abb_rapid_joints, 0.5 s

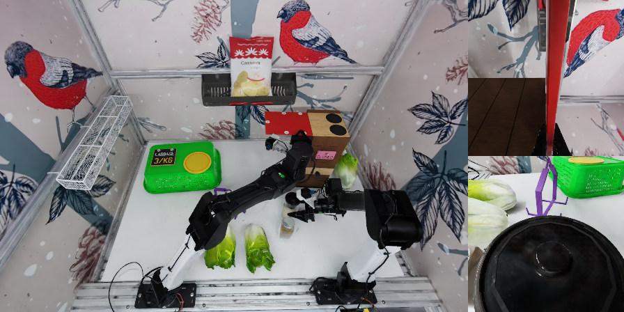R joints -4 101 42 -14 -68 -72, 296 -168 63, 16 92 -36, 98 -18 -2, 62. L joints -57 131 121 10 -39 -90, 446 -181 337, 95 -30 1, -1 0 100, 5. Camera -130 67 884, 66 0 -75, -2 -100 -1
T_ROB_R: MoveAbsJ [-3.9,101.5,42.0,-13.9,-68.1,-71.8], vmax, fine, tool0;
T_ROB_R: g_MoveTo 62.2;
T_ROB_L: MoveAbsJ [-56.8,130.9,121.5,10.4,-39.3,-90.0], vmax, fine, tool0;
T_ROB_L: g_MoveTo 5.0;

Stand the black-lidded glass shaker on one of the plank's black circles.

T_ROB_R: MoveAbsJ [-8.1,85.5,50.0,-35.4,-67.4,-66.8], vmax, fine, tool0;
T_ROB_R: g_MoveTo 20.3;
T_ROB_L: g_MoveTo 0.0;
